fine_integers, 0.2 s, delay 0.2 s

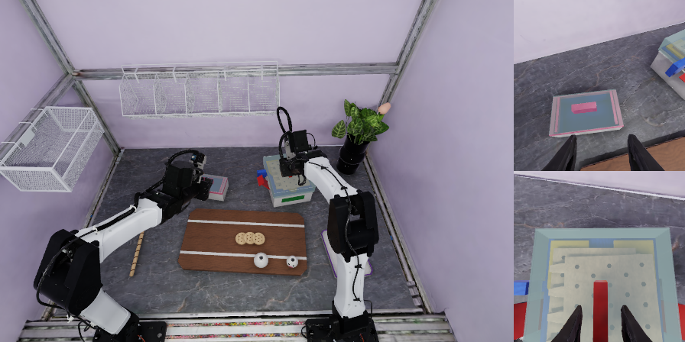R 524 -191 121, 58 12 -81, 18 -98 -1, 36. L 438 114 164, 78 -25 -57, -32 -95 -3, 46. Camera -118 -63 881, 64 -1 -77, -2 -100 -1
52395,-19109,12087,-29119,-2632,-9482,3603,43790,11418,16415,26413,-4534,13825,4610

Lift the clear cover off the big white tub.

52288,-19130,11811,-29145,-2635,-9420,3510,43804,11404,16438,26401,-4520,13838,4593
